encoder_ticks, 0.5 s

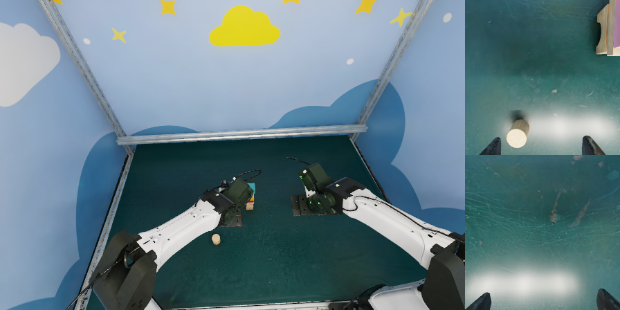R joints 25 86 61 -47 8 24, 306 -194 122, 34 -1 -94, -2 -100 0, 92. L joints -43 97 70 -49 -15 -39, 290 94 108, 35 3 -93, -2 -100 -4, 62. Camera -45 65 832, 65 -1 -76, -5 -100 -3
2334,3024,2747,1508,2140,2318,92,1556,3146,2842,1494,1879,1601,62

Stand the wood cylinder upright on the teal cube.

2334,3024,2747,1508,2140,2318,92,1551,3026,2638,1631,1861,1595,62
